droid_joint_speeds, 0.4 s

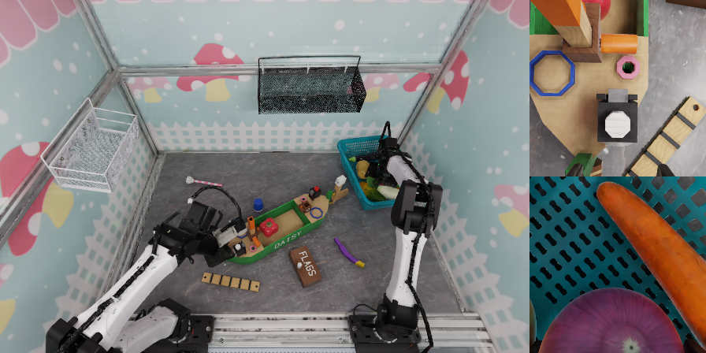R joints -11 140 118 -44 13 19, 548 -447 39, 34 -30 -89, -54 -84 7, 78. L joints -25 59 46 -52 17 32, 194 161 145, 25 -44 -86, -87 -50 0, 42. Camera -118 47 886, 63 0 -78, 0 -100 0

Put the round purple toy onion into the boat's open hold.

[0.00, 0.01, 0.00, 0.01, -0.01, -0.01, 0.28, 0.00, 0.00, 0.00, 0.00, 0.00, 0.00, 0.55]
